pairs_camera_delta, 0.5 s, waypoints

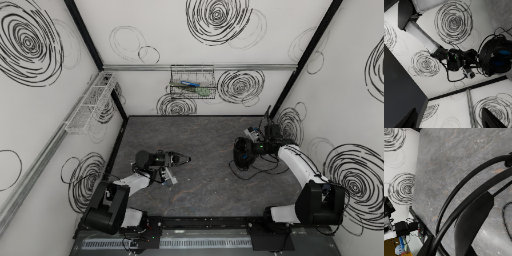R 238 114 815, -76 16 62, 64 34 69, 29. L -21 140 701, 99 -2 -10, 10 21 97, 73. Camera 899, 0 -65 -76

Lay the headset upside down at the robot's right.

R: position x=+118 y=+68 z=+7 rotation rx=+15.4 ry=+18.2 rz=-38.3 grip=-29 | L: position x=-2 y=+6 z=+10 rotation rx=-3.8 ry=-0.9 rz=+0.0 grip=+1
